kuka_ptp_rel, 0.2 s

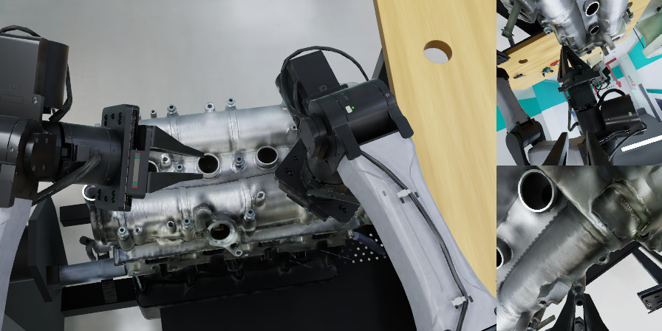R joints 22 105 112 -92 1 58, 319 -97 217, 7 3 -100, -59 -81 -7, 9. L joints -8 92 113 -83 56 -94, 299 51 371, 15 -85 -51, 91 -8 40, 19. Camera 0 2 987, 44 -2 -90, -1 -100 1

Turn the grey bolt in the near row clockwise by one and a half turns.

R: PTP_REL {A1 -0.21, A2 -0.09, A3 -0.08, A4 0.11, A5 -0.19, A6 23.61}
R: GRIP(6.3)
L: GRIP(20.3)
